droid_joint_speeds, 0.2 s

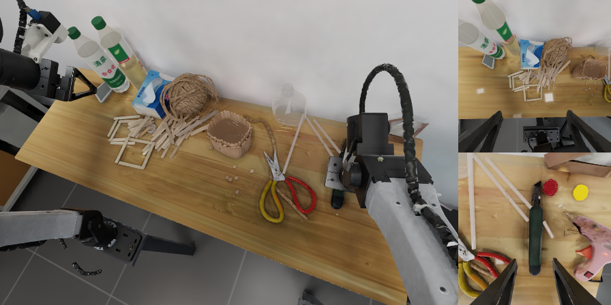R joints 15 89 57 -39 3 10, 324 -233 69, 32 3 -95, 8 -100 0, 54. L joints 13 78 97 -84 6 11, 276 352 292, 44 -2 -90, 0 -100 1, 93. Camera 91 -140 651, 33 29 -90, 35 -92 -17

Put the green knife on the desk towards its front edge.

[-0.01, -0.01, 0.00, -0.01, -0.01, 0.00, 0.43, 0.00, 0.00, 0.00, 0.00, 0.00, 0.00, 0.00]
